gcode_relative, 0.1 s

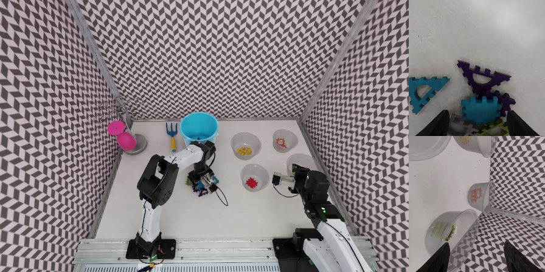R 276 -319 157, 87 -8 -48, 48 -3 87, 64. L 279 97 39, -18 -4 -98, -59 80 8, 68. Camera -103 74 892, 63 1 -78, 0 -100 -1

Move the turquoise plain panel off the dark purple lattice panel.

T1 G91 G1 X0.0 Y0.0 Z0.0 A0.0 B0.0 C0.0 S63.7
T2 G91 G1 X-1.0 Y0.6 Z-0.8 A0.2 B0.2 C0.0 S68.7
